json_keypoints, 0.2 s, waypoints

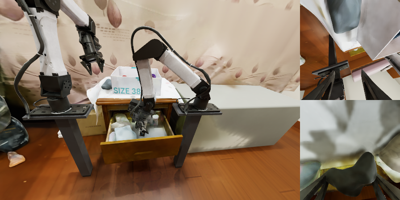R 159 -35 58, 53 11 -84, 1 99 14, 86. L 211 220 379, -39 -26 -88, -9 -94 32, 59. Camera -410 9 548, 86 -14 -49, -13 -99 7
{"right": {"points": [95.4, -48.7, 159.0, 158.1, -87.9, 50.7, 159.6, 17.0, 65.3]}, "left": {"points": [258.2, 251.0, 484.7, 207.4, 182.3, 391.6, 214.4, 257.2, 366.3]}}

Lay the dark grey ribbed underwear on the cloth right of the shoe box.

{"right": {"points": [94.7, -51.2, 153.8, 154.1, -89.6, 44.2, 155.2, 12.1, 57.1]}, "left": {"points": [258.2, 251.1, 484.6, 207.5, 182.1, 391.5, 214.4, 257.3, 366.1]}}
